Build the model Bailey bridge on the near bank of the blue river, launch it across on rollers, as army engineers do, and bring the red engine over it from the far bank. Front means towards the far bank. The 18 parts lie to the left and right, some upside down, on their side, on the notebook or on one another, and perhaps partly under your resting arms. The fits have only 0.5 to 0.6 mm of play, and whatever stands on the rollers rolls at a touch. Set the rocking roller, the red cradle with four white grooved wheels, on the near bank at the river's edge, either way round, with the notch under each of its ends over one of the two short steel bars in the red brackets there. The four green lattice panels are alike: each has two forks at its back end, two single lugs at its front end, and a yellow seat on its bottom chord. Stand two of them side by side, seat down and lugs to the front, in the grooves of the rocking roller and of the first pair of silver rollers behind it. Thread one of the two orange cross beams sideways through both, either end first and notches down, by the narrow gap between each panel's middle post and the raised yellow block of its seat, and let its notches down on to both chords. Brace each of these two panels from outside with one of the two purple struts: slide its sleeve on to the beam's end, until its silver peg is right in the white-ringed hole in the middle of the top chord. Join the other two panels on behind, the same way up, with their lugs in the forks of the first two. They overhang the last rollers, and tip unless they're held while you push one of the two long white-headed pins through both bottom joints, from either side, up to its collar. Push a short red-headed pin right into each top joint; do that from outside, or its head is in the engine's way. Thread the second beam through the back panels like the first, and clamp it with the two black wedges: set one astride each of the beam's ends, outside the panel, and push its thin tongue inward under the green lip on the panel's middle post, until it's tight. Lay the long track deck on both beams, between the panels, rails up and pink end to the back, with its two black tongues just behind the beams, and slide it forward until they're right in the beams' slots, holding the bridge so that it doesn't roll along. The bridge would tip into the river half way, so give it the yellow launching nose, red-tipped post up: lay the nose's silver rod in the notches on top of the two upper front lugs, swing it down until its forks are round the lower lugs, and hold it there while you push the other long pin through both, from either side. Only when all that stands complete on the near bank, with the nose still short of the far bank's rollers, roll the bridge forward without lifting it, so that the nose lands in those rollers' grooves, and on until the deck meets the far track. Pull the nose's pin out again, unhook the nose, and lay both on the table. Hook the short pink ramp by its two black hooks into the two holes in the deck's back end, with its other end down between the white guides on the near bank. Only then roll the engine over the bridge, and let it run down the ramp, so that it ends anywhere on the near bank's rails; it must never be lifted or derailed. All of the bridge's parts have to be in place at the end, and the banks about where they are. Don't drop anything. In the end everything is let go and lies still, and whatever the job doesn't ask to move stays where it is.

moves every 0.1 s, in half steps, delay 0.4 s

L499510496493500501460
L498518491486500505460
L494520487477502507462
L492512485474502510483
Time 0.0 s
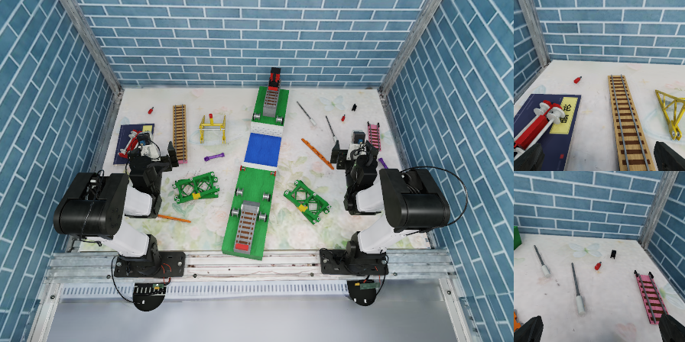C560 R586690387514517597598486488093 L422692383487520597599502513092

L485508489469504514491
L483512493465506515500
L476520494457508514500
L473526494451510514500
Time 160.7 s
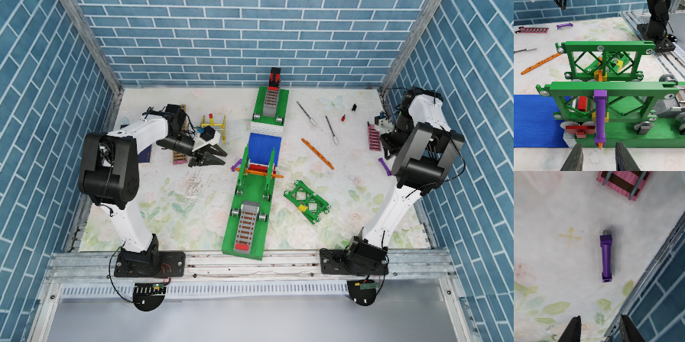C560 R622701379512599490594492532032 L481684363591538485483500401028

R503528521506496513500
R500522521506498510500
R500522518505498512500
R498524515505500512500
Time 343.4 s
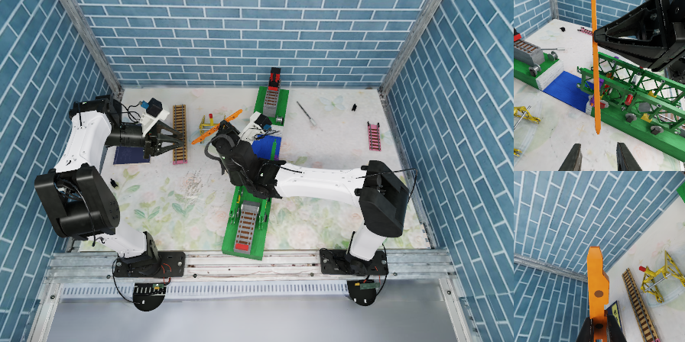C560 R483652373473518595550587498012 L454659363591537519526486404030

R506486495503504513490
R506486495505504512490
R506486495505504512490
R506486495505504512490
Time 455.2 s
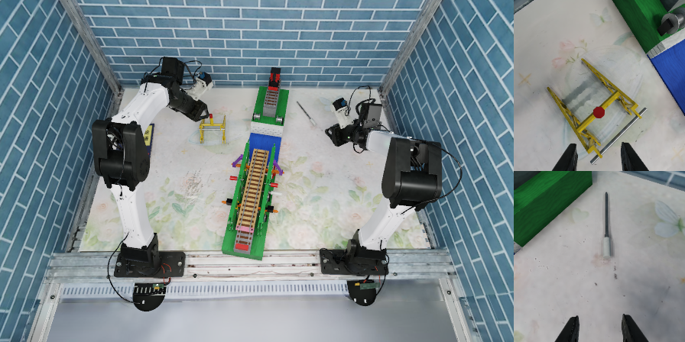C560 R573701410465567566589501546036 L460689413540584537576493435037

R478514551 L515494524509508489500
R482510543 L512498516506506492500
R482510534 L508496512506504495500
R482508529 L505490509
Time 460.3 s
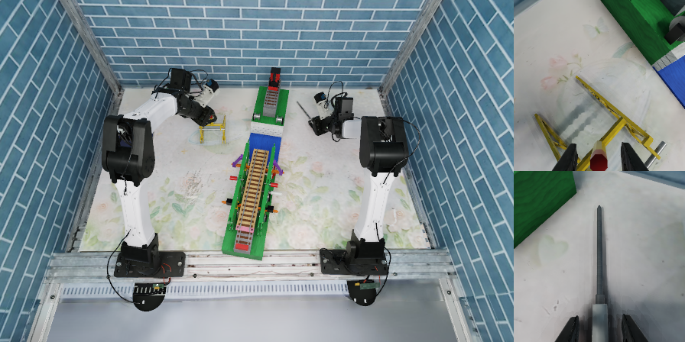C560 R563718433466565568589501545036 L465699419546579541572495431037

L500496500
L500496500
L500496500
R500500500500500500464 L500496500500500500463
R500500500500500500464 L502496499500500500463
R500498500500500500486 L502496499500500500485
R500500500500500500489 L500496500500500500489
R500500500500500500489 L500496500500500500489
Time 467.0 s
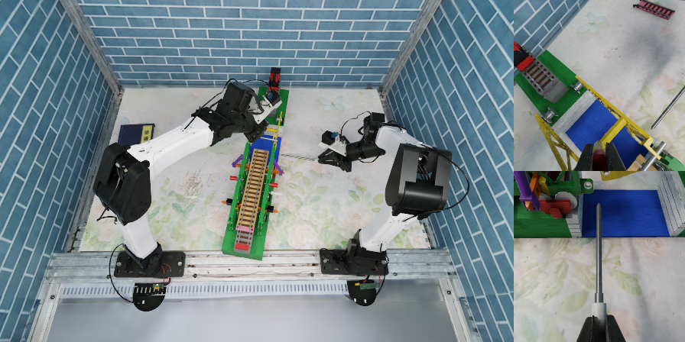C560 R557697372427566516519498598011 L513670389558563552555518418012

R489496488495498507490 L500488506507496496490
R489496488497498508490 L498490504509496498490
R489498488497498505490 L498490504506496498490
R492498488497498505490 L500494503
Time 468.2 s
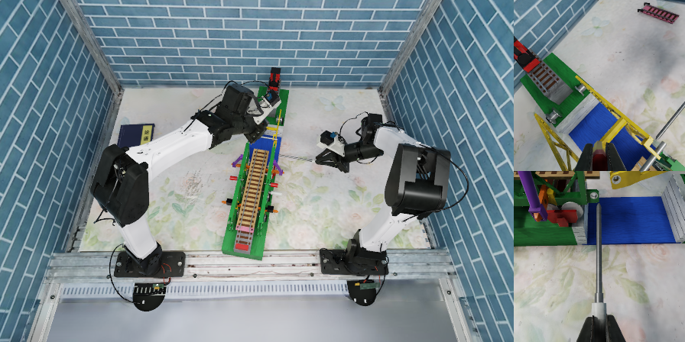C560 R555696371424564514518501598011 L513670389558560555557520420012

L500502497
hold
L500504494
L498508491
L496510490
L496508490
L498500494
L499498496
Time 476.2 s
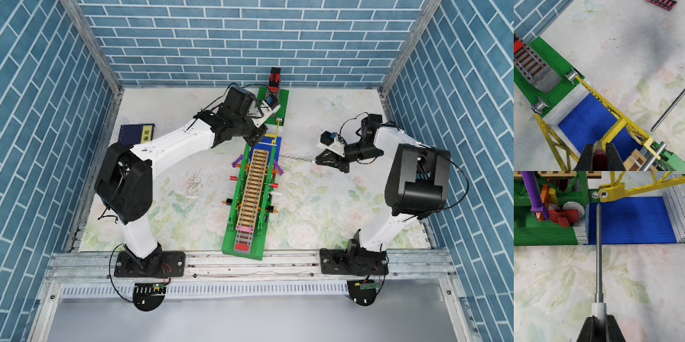C560 R555696371424564514518500598011 L512675388556567549557513419012

L496508498493500501490
L497506497493500501490
L499506498493500501490
L499508498491500502490
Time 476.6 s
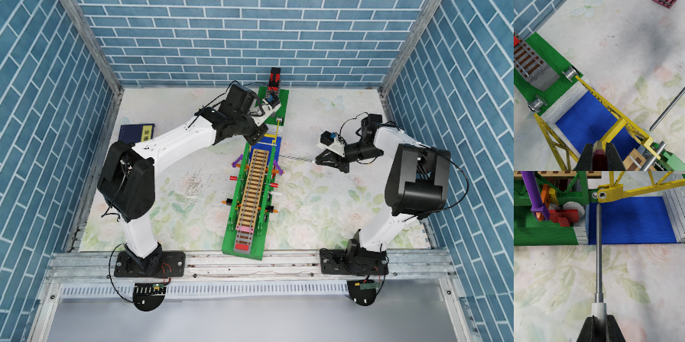C560 R555696371424564514518500598011 L512675388555569547557510418012

L499508498491500502490
L499506498493500501490
L499506498493500501490
L499504498493500501490
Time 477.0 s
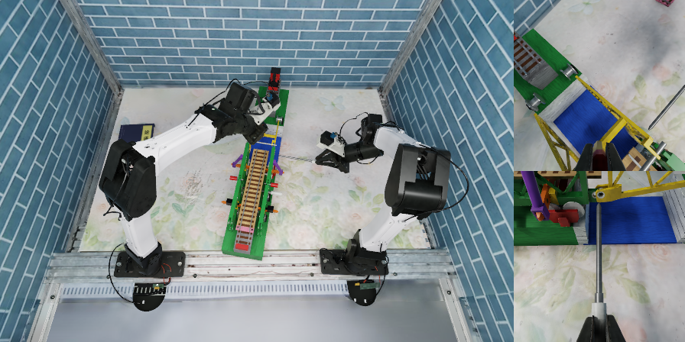C560 R555696371424564514518500598011 L512676388555570545557508418012

L499504498493500501490
L499504498493500501490
L499504498494500502490
L500504500494500502490
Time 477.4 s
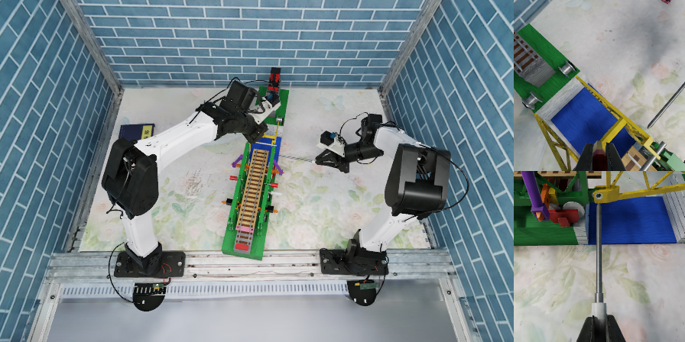C560 R555696371424564514518500598011 L512676388555572543557506418012

L500504500494500502490
L500504500493500501490
L500504500493500501490
L500504500493500501490
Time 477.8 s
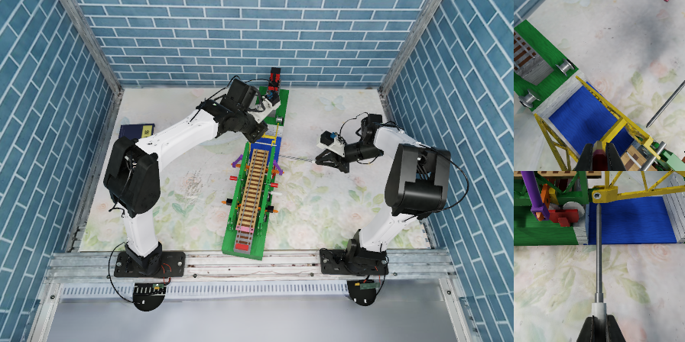C560 R555696371424564514518500598011 L512677388554573541557504418012

hold
L500502500
L501500502
hold
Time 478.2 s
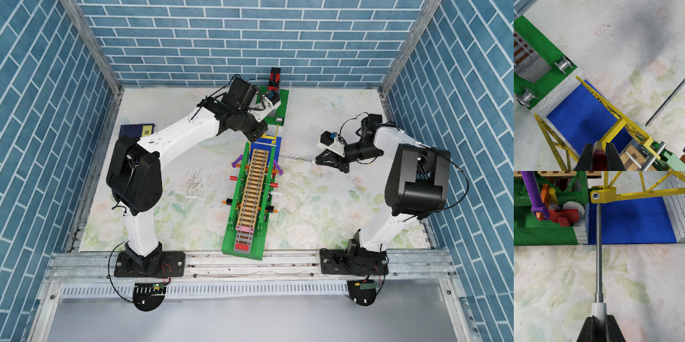C560 R555696371424564514518500598011 L512677388554575539557501418012

hold
hold
hold
hold
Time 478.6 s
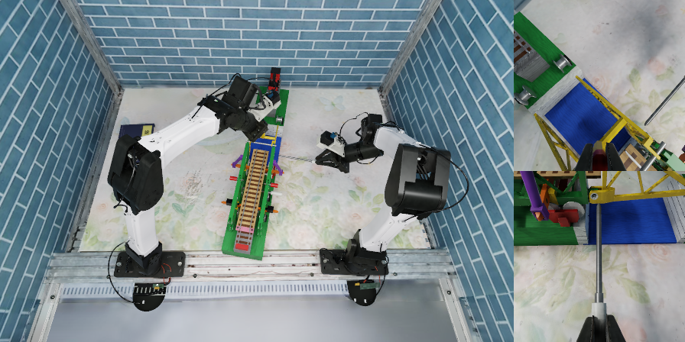C560 R555696371424564514518500598011 L512677388554576537557500418012

R496502501
R492502499502500499490
R487502498
R485502495
R483504493
R485510492
R485512489
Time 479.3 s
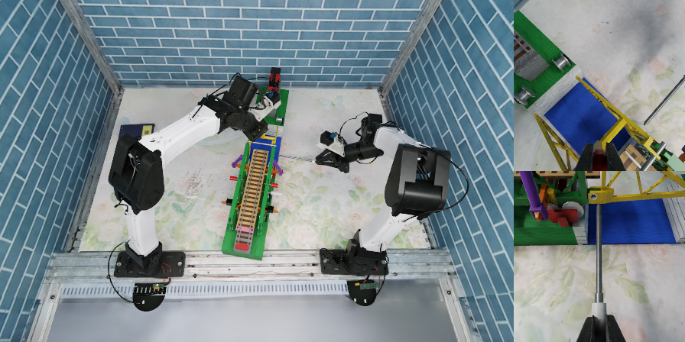C560 R555696371424564514518499598011 L512677388554576537557500418012

R487512488493500501490
R489510488
R494510490
R496510490
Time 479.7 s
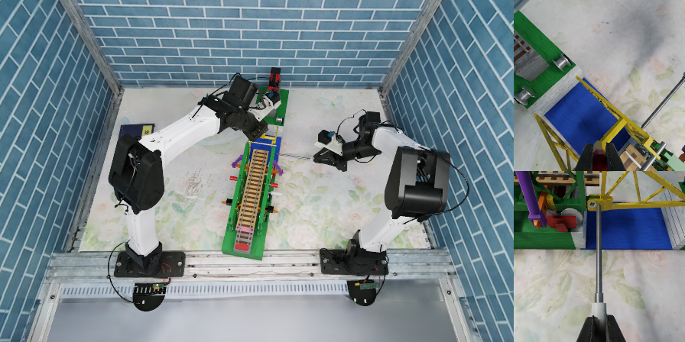C560 R553695372425564515517497598011 L512677388554576537557500418012

R496510490
R496510490
R495510491
R496508493
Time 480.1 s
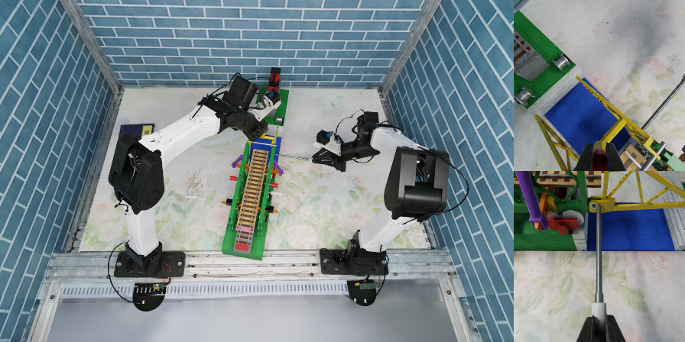C560 R552695371425564515517498598011 L512677388554576537557500418012

R497504497
hold
hold
hold
hold
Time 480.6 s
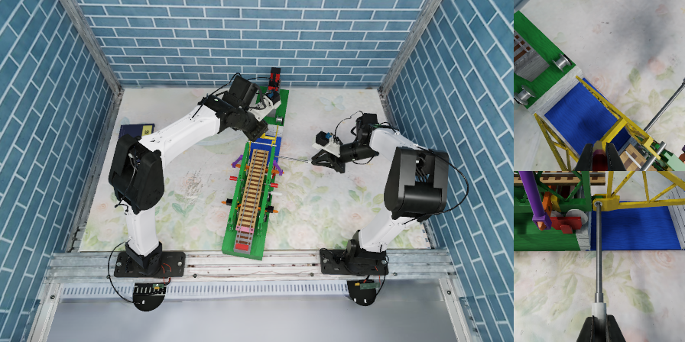C560 R552696370424564513517500598011 L512677388554576537557500418012

R498500501
R497500503
R494500502
R494500502
R494500502
R494500502
R494500502
R494500502
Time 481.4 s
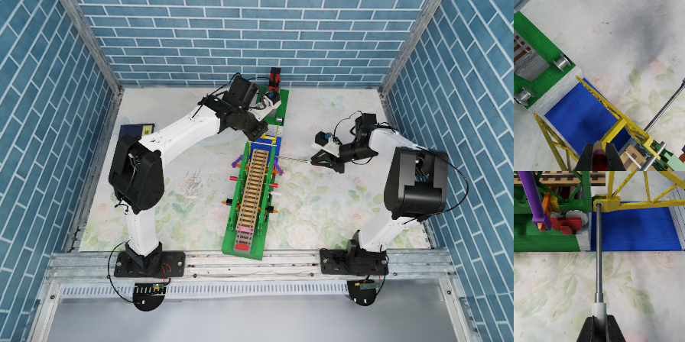C560 R551696370424564513517500599011 L512677389554576537557500418012

R494500502
R494500502
R494498502
R491498502
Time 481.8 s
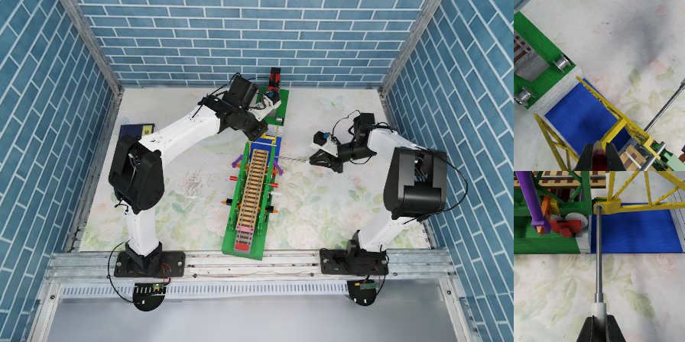C560 R550696371424564513517500599011 L512677389554576537557500418012

R491498502
R493498501
R494498500
hold
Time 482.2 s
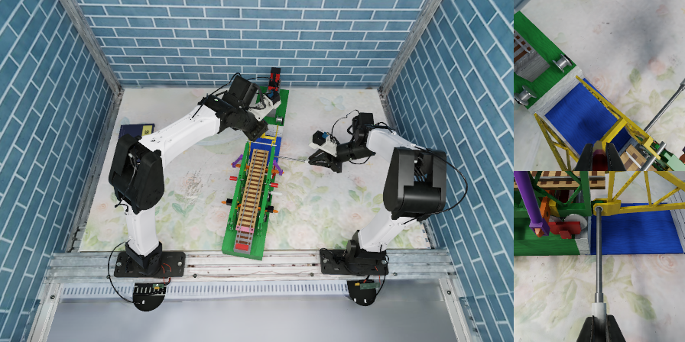C560 R549696371424564513518501598011 L512677389554576537557500418012

hold
hold
hold
hold
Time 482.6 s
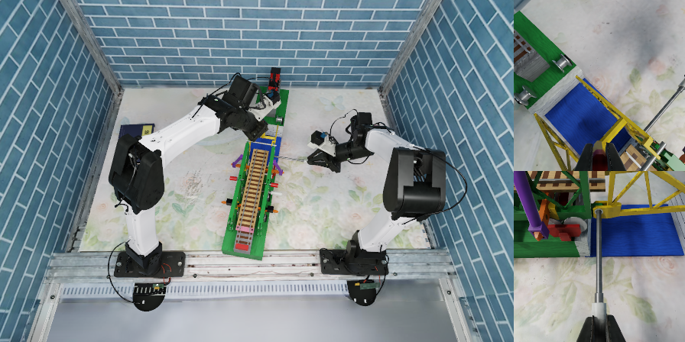C560 R548696371424564513518501598011 L512677389554576537557500418012

hold
hold
hold
hold
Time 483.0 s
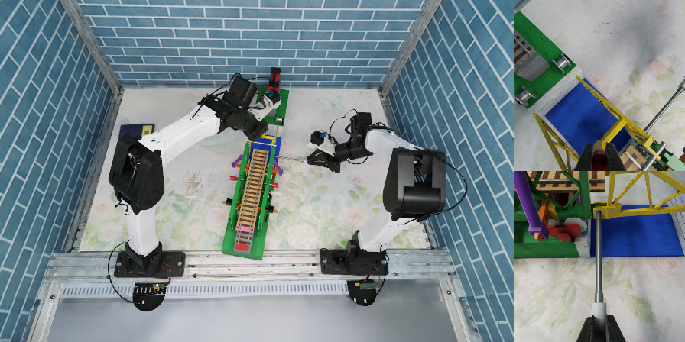C560 R548696371424564513518500598011 L512677389554576537557500418012

R498498501
R495498504
R491498505
R485498508
R478498508
R477498510
R474498510
R474498510
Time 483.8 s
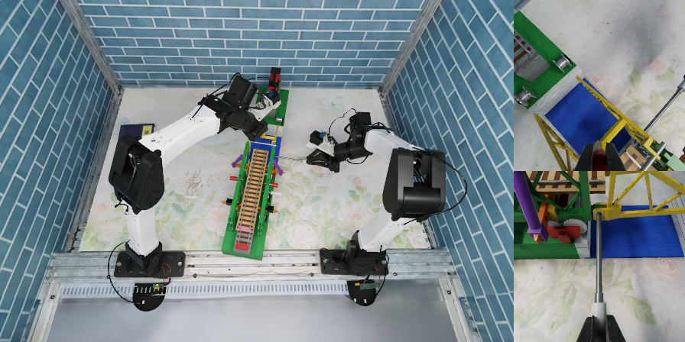C560 R547696371425564513518500598011 L512677389554576537557500418012

R471498509
R471498509
R470498511
R470498511
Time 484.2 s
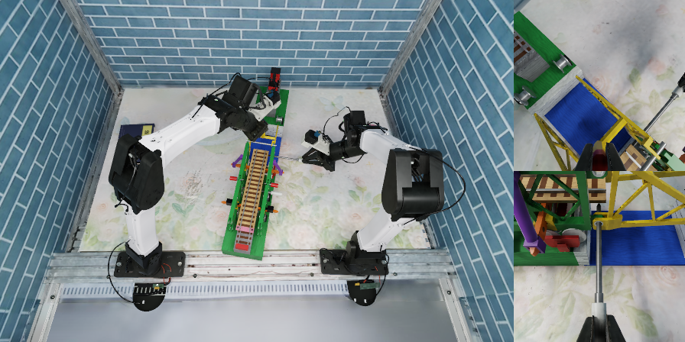C560 R543696372425565513517500599011 L512677389554576537557500418012

R471498509
R473498508
R478500506
R481500506
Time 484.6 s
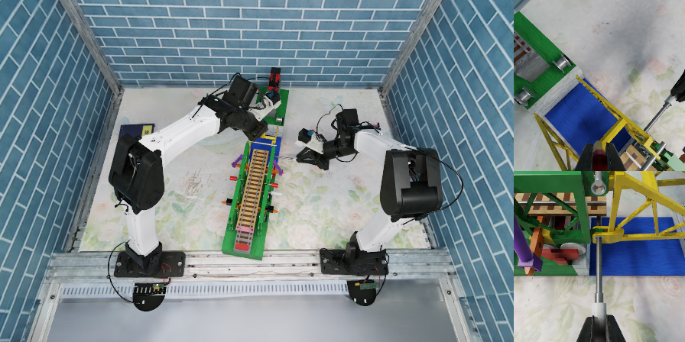C560 R539696373425565513517500599011 L512677389554576537557500418012

R481500506
R483500505
R483500505
R486500505
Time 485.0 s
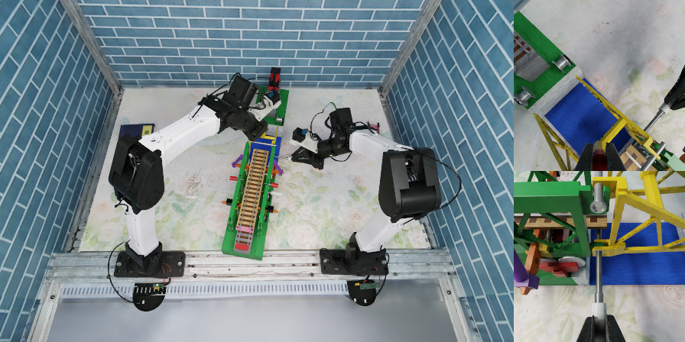C560 R535696373425565513517501598011 L512677389554576537557500418012

R487500503
R487500503
R489500502
R491500502
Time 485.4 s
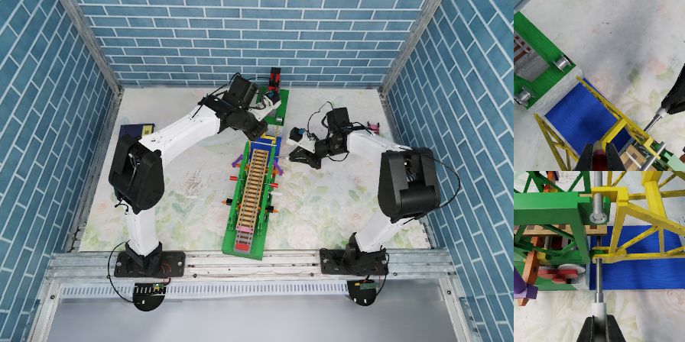C560 R533696373426566513518501598011 L512677389554576537557500418012

R493500501
R494500502
R496500501
R496500501
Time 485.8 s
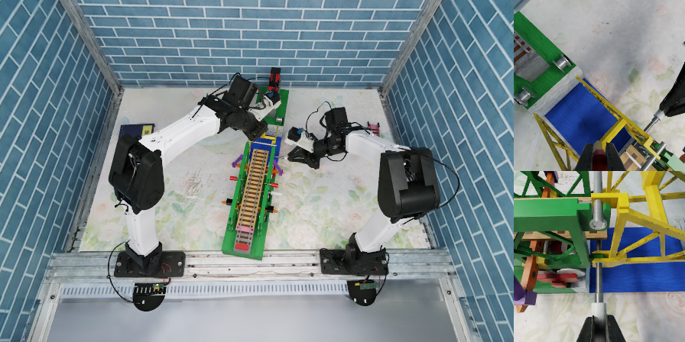C560 R532696374426566513518501598011 L512677389554576537557500418012

R496500501
R496500501
hold
hold
hold
R496500501
R496498501
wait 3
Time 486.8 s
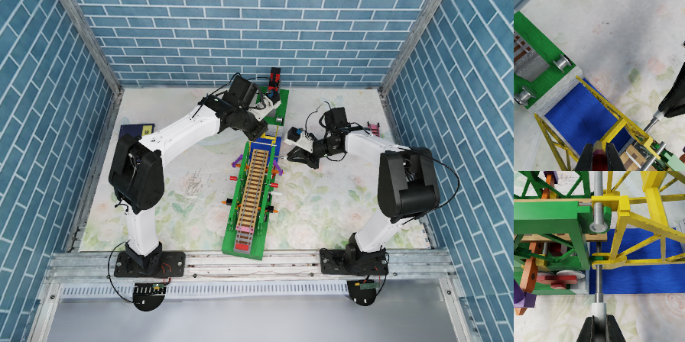C560 R532696374425565514518500598011 L512677389554576537557500418012

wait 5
R498498501
R497498503503500500490
R495498504
R495498504
R493498504
R491498505
R491498505
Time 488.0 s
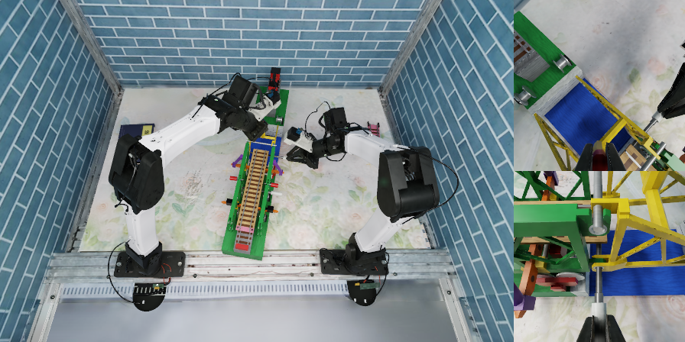C560 R531696374425565513518501598011 L512677389554576537557500418012

R491498505
R491498505
R488498505
R487498506
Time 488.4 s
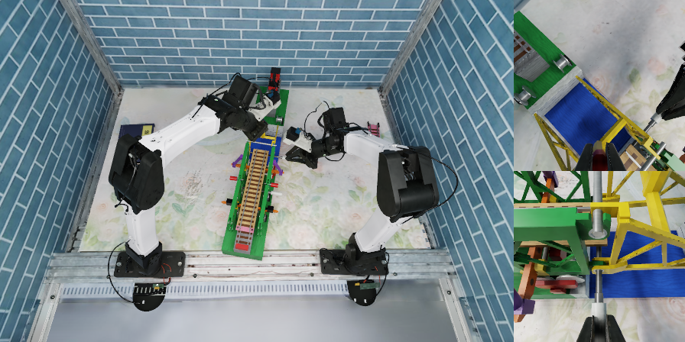C560 R530696374425564513518501598011 L512677389554576537557500418012

R486498505
R486498505
R486498505
R486498505
R486498505
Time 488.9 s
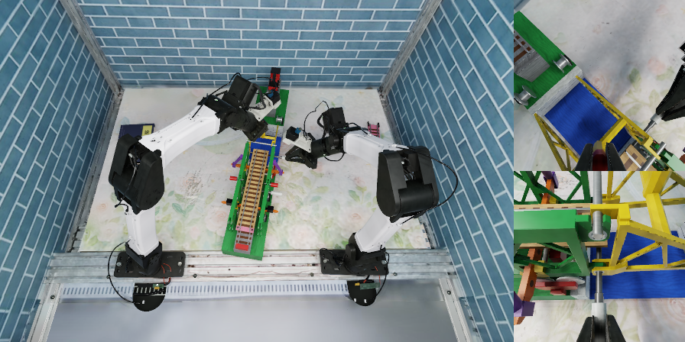C560 R530696374425564513518501598011 L512677389554576537557500418012

R486498505
R486498505
R486498505
R486498505
R486498505
R486498505
R486498505
R486498505
R487498506
R486498505
R486498505
R491498502503498500490
R496498501
R501498502
R506498500
R510498499
R516498497
R519498497
R521498497502498499490
R517498498
R513496499502500499490
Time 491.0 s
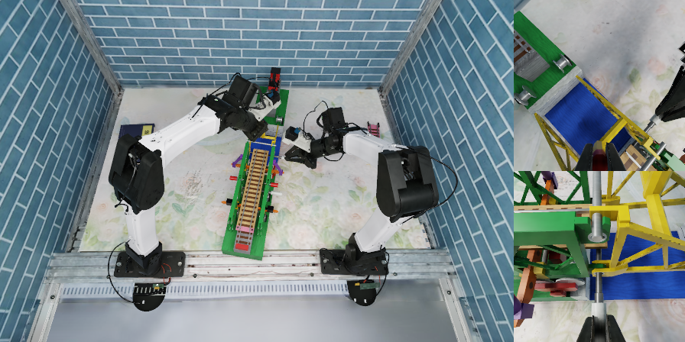C560 R530696374425564513518501598011 L512677389554576537557500418012

R508496501
R508496501
R510496499
R510498499
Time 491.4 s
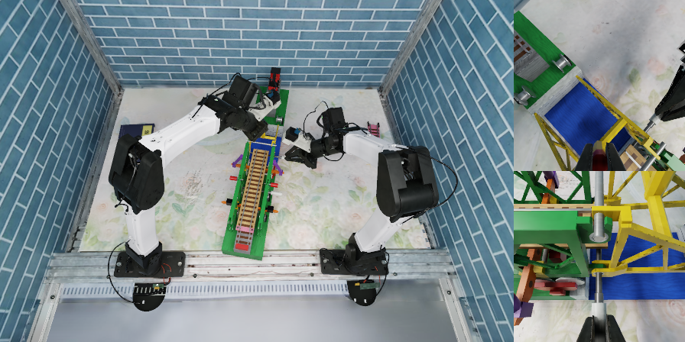C560 R530696374425564513517500598011 L512677389554576537557500418012

R510498499
R510498499
R510498499
R510498499
R510498499
R509498498
R507498496
R505498496
R504496499
R504496499
R504496499
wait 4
R501498502501500502490
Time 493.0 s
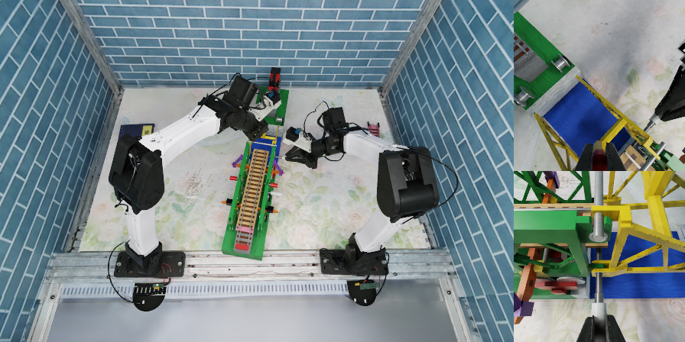C560 R530696374425565513518500598011 L513677388554576537557499418012

R503498503501500504490
R503498500
R503500500501500507490
R502502499499502508490
R502502499498502507490
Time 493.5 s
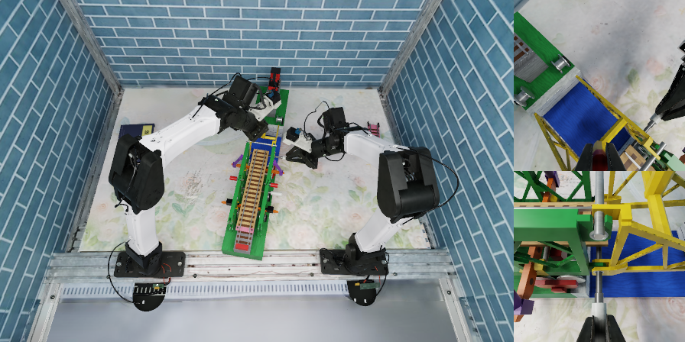C560 R531696374425565513518500598011 L513677388554576537557499418012

hold
R494502500
R494502500
R494502500
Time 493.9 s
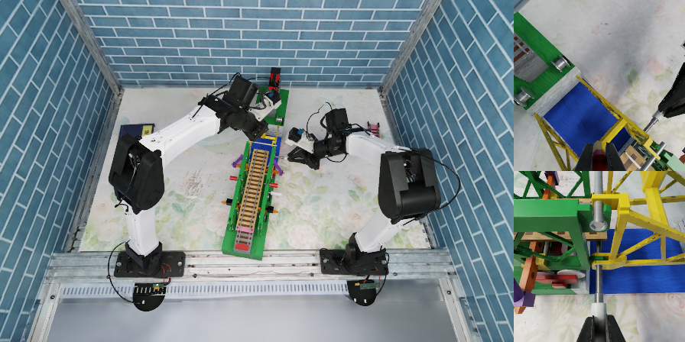C560 R532696373425564514519500598011 L513677388554576537557499418012

R494500500
R494500500
R496500501
R496500501
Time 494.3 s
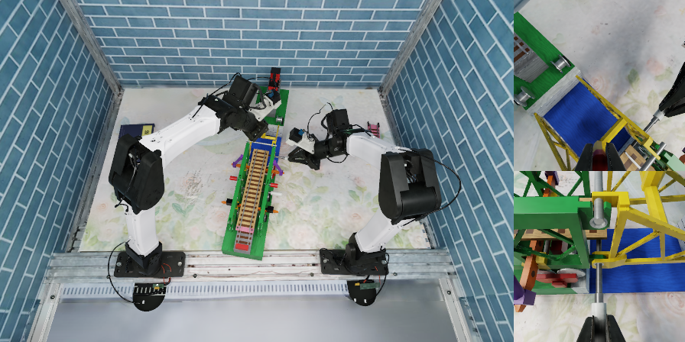C560 R532696373424564515519500598011 L513677388554576537557499418012

R496500501
R496500501
hold
hold
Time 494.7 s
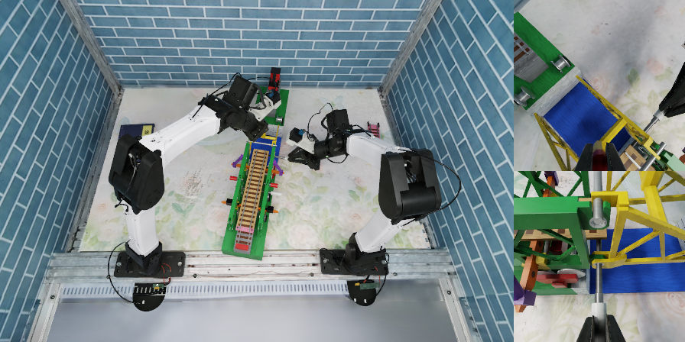C560 R532696373424564515519501598011 L513677388554576537557499418012

hold
hold
hold
hold
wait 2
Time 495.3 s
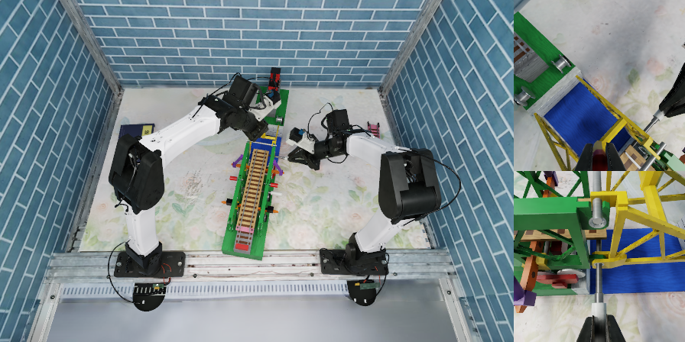C560 R532696373424563515520501598011 L513677389554576537557500418012

R497498503503498500490
R494498502504496502490
R493498504
R491498502
R494498502
R494498502
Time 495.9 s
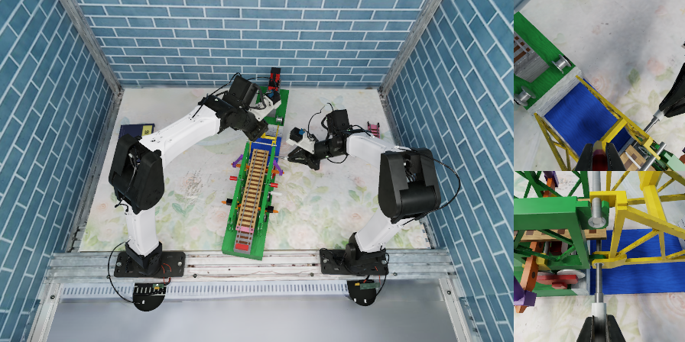C560 R532696373423563514520502598011 L513677389554576537557500418012

R494498502
R494498502
R496498501
R496498501
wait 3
